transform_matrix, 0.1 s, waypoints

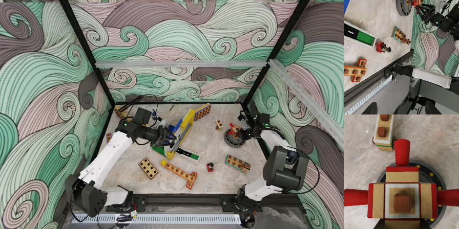R 373 -376 105, 49 19 -85, 36 -93 0, 30. L 225 64 276, 1 -85 -53, 6 -53 85, 52. Camera -116 52 876, 65 1 -76, 0 -100 -1
right matrix: 0.792 0.361 0.492 0.373 0.308 -0.932 0.189 -0.376 0.527 0.001 -0.850 0.105; gripper: 0.030
left matrix: 0.998 0.060 0.006 0.225 0.036 -0.525 -0.850 0.064 -0.048 0.849 -0.526 0.276; gripper: 0.052

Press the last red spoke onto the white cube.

right matrix: 0.801 0.348 0.487 0.375 0.298 -0.938 0.180 -0.385 0.519 0.001 -0.855 0.092; gripper: 0.000
left matrix: 0.998 0.060 0.017 0.225 0.046 -0.520 -0.853 0.065 -0.042 0.852 -0.522 0.275; gripper: 0.053
